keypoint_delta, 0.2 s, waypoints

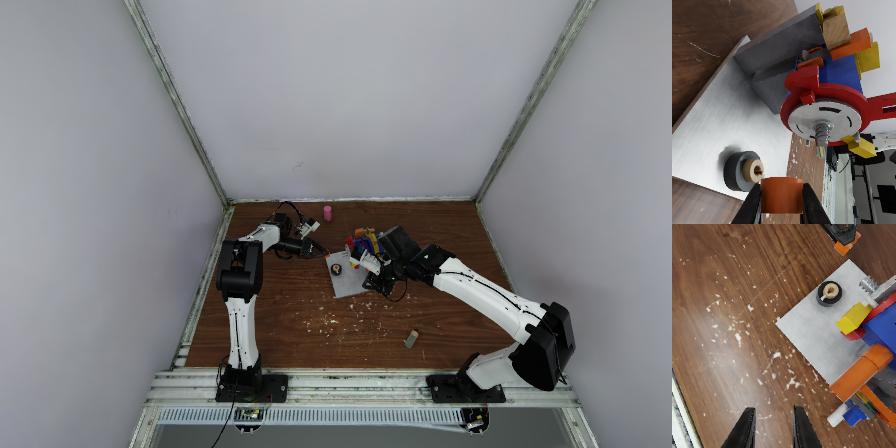R 82 721 377, -50 84 21, 47 6 88, 26. L -58 810 538, 94 33 -7, 28 -86 -43, 27. Camera 910, -1 77 64, 100 2 0

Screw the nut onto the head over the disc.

R501501499502502502498501494 L507500488496479474513462458
